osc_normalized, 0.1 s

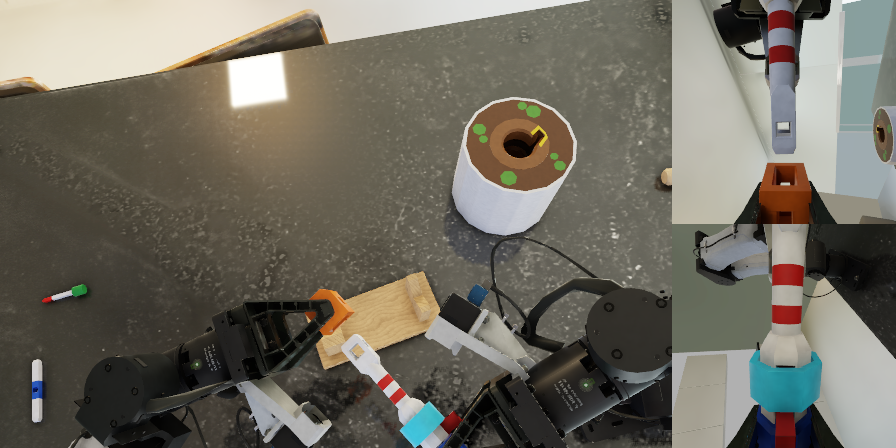R -3 -45 309, -25 93 -28, 18 -24 -95, 30. L 146 30 315, 10 -97 24, 16 -22 -96, 25. Camera 5 8 844, 39 -2 -92, -24 -97 -8

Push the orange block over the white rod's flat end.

[0.000, 0.000, 0.000, 0.000, 0.000, 0.000, 1.00, 0.000, 0.000, 0.000, 0.000, 0.000, 0.000, 1.00]
